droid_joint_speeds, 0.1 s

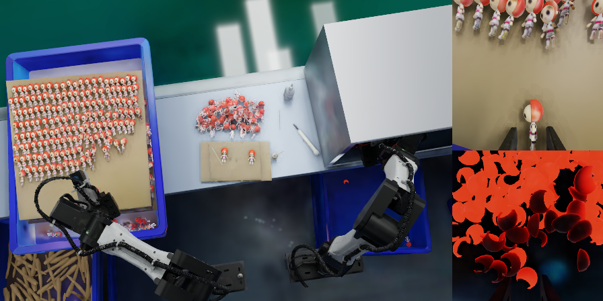R joints -40 103 53 -22 -22 -45, 312 -349 17, 47 10 -88, 15 -99 -3, 26. L joints 55 87 62 -41 20 33, 248 415 129, 51 11 -85, 28 -96 5, 26. Camera 29 110 1413, 23 -3 -97, -15 -99 0

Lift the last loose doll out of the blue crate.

[-0.01, -0.01, -0.04, 0.06, -0.01, 0.01, 0.72, 0.00, 0.01, 0.01, -0.01, 0.00, 0.00, 0.72]
